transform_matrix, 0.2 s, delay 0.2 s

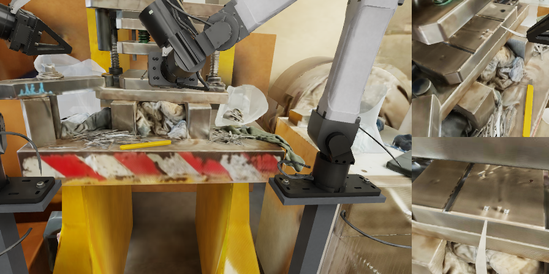R 212 16 171, 91 24 -35, 24 -97 -4, 5. L 175 221 232, 55 -75 -38, -83 -53 -16, 29. Camera -417 6 274, 92 -14 -37, -13 -99 6
right matrix: 0.348 0.240 0.906 0.212 0.052 -0.970 0.237 0.016 0.936 -0.035 -0.350 0.171; gripper: 0.005
left matrix: 0.079 -0.832 0.548 0.175 -0.403 -0.530 -0.746 0.221 0.912 -0.162 -0.377 0.232; gripper: 0.029

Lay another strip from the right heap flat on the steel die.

right matrix: 0.328 0.209 0.921 0.215 0.041 -0.977 0.208 0.015 0.944 -0.031 -0.329 0.178; gripper: 0.000
left matrix: 0.078 -0.832 0.549 0.175 -0.404 -0.529 -0.746 0.221 0.911 -0.164 -0.378 0.232
